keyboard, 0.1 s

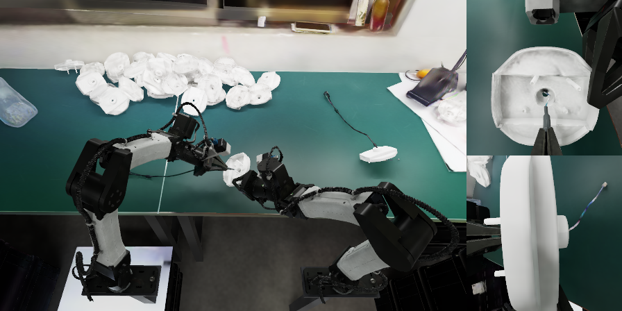R 16 792 431, -66 57 48, 61 79 -10, 19. L -28 788 487, 83 56 -6, -7 0 -100, 3. Camera 880, 0 83 56, 100 0 0

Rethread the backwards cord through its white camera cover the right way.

R> x12 L> x3
